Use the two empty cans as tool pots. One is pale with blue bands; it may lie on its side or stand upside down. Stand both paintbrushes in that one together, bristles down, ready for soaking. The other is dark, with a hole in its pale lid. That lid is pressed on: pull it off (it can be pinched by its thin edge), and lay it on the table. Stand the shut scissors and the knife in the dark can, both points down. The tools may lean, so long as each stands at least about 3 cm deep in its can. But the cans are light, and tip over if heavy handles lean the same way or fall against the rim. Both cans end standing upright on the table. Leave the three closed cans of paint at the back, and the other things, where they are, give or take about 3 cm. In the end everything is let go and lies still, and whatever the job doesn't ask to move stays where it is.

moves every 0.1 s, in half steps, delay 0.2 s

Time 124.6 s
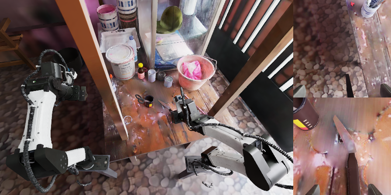C556 R538691350469572563593508537059 L408646353498589546600502501093

R498498537526502500500
R497492533523504502500
R497484531521504503500
R499484529519506503500
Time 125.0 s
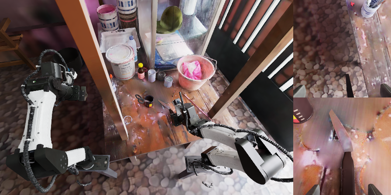C556 R538696351470569566592503539059 L408646353498589546600502501093

R500488524519506503500
R502494522517506503500
R501496520514504502500
R500492522514504502500
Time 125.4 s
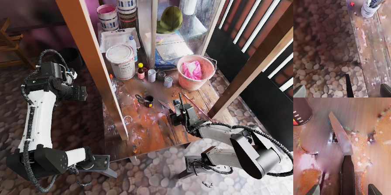C556 R538698352470568567592503539059 L408646353498589546600502501093

R500484522517504503500
R501482520515504504500
R501480518515506504500
R501480518513506502500
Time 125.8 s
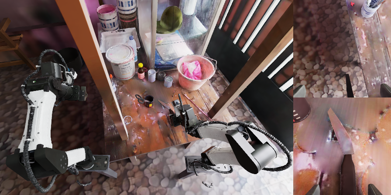C556 R538699352469568567592502540059 L408646353498589546600502501093

R503482518513506502500
R503482516513506502500
R502484514511504502500
R502490510508504501500
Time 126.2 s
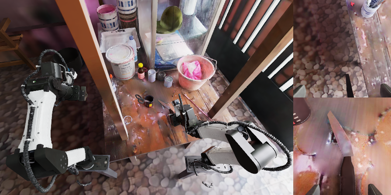C556 R538698354470565570592502539059 L408646353498589546600502501093

R501492506
R500496502
hold
hold
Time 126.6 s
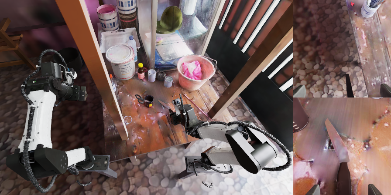C556 R538697355471563572593501537059 L408646353498589546600502501093

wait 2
R498506500
R498510500
R496518503
R496522503498498500500
R497516505
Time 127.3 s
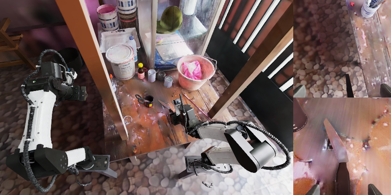C556 R538698355471563572593500537059 L408646353498589546600502501093

R495510505
R493510507
R493514505
R495514505
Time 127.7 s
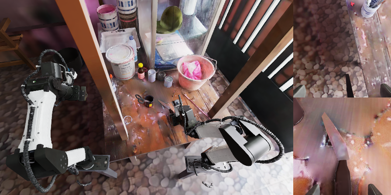C556 R538702355472564571593500537059 L408646353498589546600502501093

R495510505
R495506505
R496506501
R498506498498496500493
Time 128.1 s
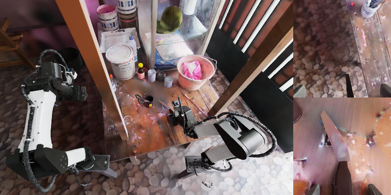C556 R538703356471563572593500537059 L408646353498589546600502501093

R497506496498496500493
R497506496498496500486
R497506496498496500486
R497506496496496501486
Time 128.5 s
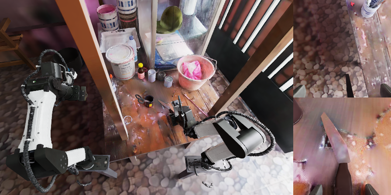C556 R537703356471562573593500537044 L408646353498589546600502501093

R499506496496498501486
R501506496498498500486
R501506496498498498486
R501506496498500498486
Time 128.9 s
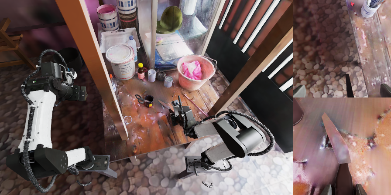C556 R537703356470562572593501538025 L408646353498589546600502501093

R502506498498500498488
R502506498498500498493
R502506498498500498493
R502506498498500498493
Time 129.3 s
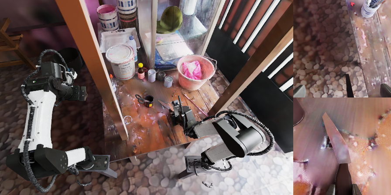C556 R537703356470562572592501538021 L408646353498589546600502501093

R502504498
R502504498
R502504498
R501506496
R502504498
R502504498
R502504498
R502504498
R502504498
R502504498
R502504498
R502504498
R502504498
R502490498
R502474498
R500450502504496497490
R497430507512494498490
R489414518526488498490
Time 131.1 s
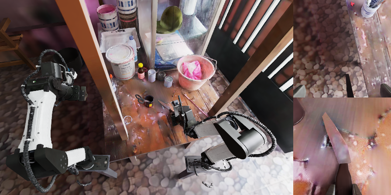C556 R538702355470564571592500538021 L408646353498589546600502501093

R479400532540482497490
R473388543552478497490
R472380547559476498490
R469372554562474496490
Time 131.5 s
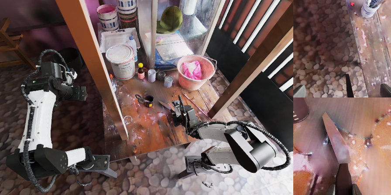C556 R539697354470563572589491545021 L408646353498589546600502501093

R465364557566474495490
R463364557561472490490
R462360561558470484490
R465368557550478494490
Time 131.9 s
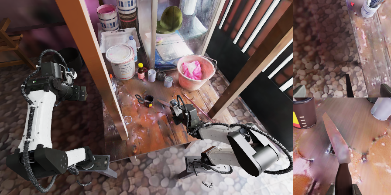C556 R537692357466556575580476554021 L408646353498589546600502501093

R468380550542478487490
R470394540537476479490
R471394542536474472490
R471390544535472470490
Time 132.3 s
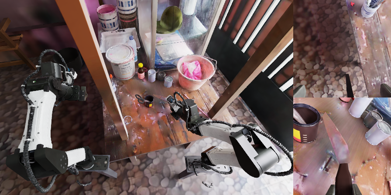C556 R534683362463551578569460560021 L408646353498589546600502501093

R471394544533470468490
R473398541533468466490
R472406539531468466490
R472414537528468465490
